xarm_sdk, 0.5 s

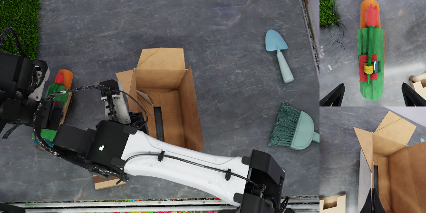R 235 20 170, 68 -20 -70, 8 -94 34, 3. L 265 244 121, 29 -6 -96, -20 -98 1, 91. Camera 0 -2 850, 36 -6 -93, -2 -100 5
right.set_servo_cartesian([235.3, 20.4, 169.8, 154.2, -38.7, 21.5])
right.set_gripper_position(24)
left.set_servo_cartesian([265.3, 243.6, 120.6, 179.7, -17.2, -11.4])
left.set_gripper_position(829)

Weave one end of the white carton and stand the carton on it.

right.set_servo_cartesian([238.3, 17.4, 155.7, 152.5, -39.2, 22.5])
right.set_gripper_position(0)
left.set_servo_cartesian([265.5, 243.5, 120.7, 179.7, -17.4, -11.5])
left.set_gripper_position(832)
